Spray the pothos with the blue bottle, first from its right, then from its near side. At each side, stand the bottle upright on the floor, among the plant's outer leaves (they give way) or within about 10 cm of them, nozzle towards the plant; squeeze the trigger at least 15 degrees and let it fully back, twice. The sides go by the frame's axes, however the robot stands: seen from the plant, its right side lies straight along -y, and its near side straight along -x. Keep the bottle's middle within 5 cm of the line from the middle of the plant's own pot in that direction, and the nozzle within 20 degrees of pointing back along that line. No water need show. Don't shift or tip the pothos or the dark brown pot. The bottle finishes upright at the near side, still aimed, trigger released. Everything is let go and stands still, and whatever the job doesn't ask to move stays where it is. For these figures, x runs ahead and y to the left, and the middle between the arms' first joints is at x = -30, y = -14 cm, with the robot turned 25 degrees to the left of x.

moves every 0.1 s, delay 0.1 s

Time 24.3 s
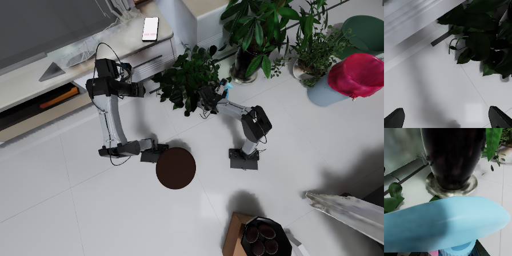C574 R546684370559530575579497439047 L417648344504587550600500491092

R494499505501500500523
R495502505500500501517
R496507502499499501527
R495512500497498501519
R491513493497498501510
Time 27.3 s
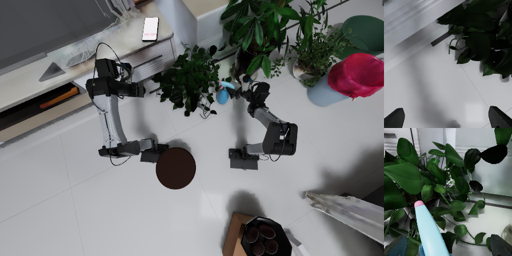C574 R551670371430515570570498571089 L417648344504587550600500491092

R477509490498473504480
R480510493497474504490
R483512492496476504500
R483512491496476504486
R484512491496475504486
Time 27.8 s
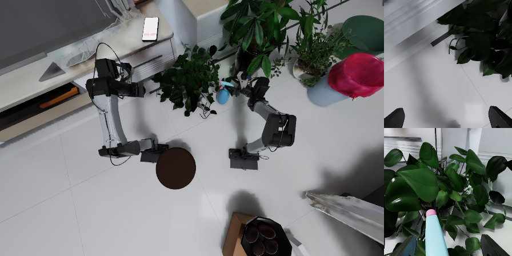C574 R546670372417512555555497584063 L417648344504587550600500491092

R485512491496476504493
R488511489496480504500
R491511487496484504500
R493511487495487503500
R494512489495489503500
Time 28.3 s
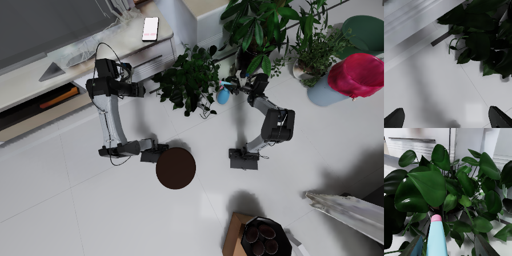C574 R544670373411511545545497589056 L417648344504587550600500491092

R495512490495490503500
R495511490495490503500
R495509490496491503500
R496504491497492503500
R497501493499494502500
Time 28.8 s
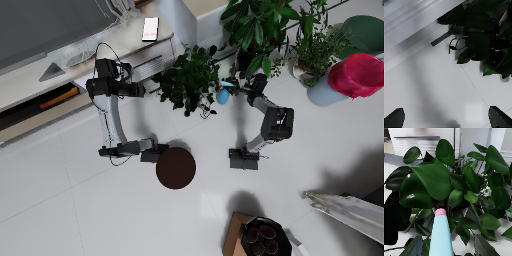C574 R543673371409512540540501592056 L417648344504587550600500491092

R498499495499496502500
R499499497
hold
hold
hold
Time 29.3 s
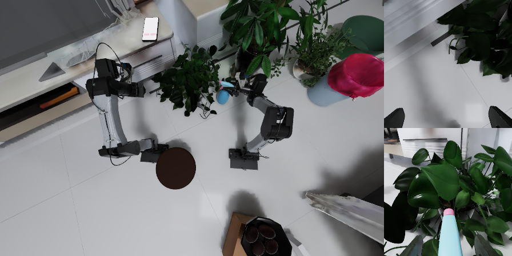C574 R542672370407510536536501593056 L417648344504587550600500491092

hold
R502501501500501500484
R503500500500501500484
R503500500500501499460
R501500500500500499460
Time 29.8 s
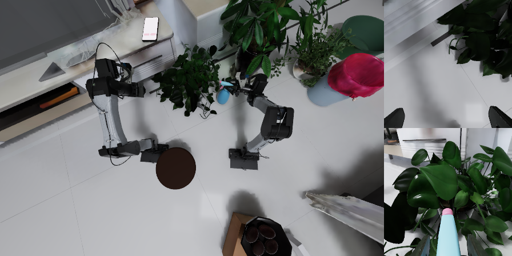C574 R543672370407510536537502593023 L417648344504587550600500491092

R500500499500500499477
R500499499501500500480
R500499500501500500480
R500500499501500500480
R500484499505499499490
R499468498510498499490
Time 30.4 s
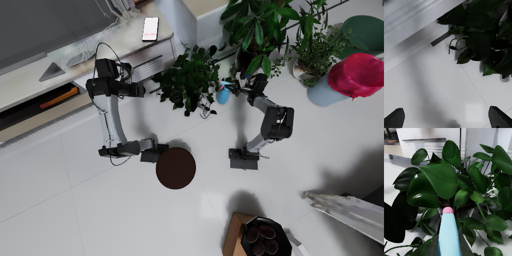C574 R543672370407510536536502593020 L417648344504587550600500491092

R496462495510502500490
R492457491511506500490
R485453483511514501490
R478457476507520502490
R469465473504523504490
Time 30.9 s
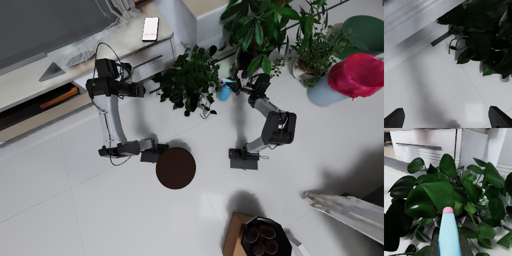C574 R541663367412508547546494588020 L417648344504587550600500491092

R469469475503526506490
R473471479504528507490
R477472482504530508490
R489475491504525507490
R490477492503526507490
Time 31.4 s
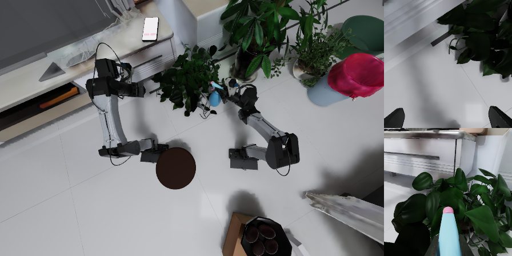C574 R524657355424505565565496576020 L417648344504587550600500491092

R487478490502528508490
R477481484501528508490
R477482484501528509490
R494483494501525508490
R495485499501526508490
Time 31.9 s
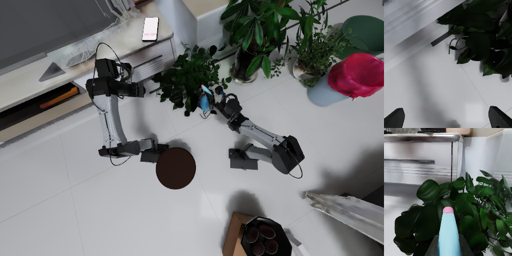C574 R510657347441505580580500560020 L417648344504587550600500491092

R487485499500527508490
R482482497501523508490
R479475497502523510490
R479473500502526510490
R479474499502524509490
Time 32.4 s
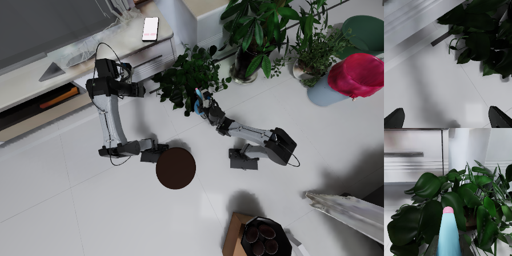C574 R499661346462509592592500539020 L417648344504587550600500491092

R477478499502525509490
R477482501501527508490
R481482500502524508490
R480483500502525508490
R478482501502528508490
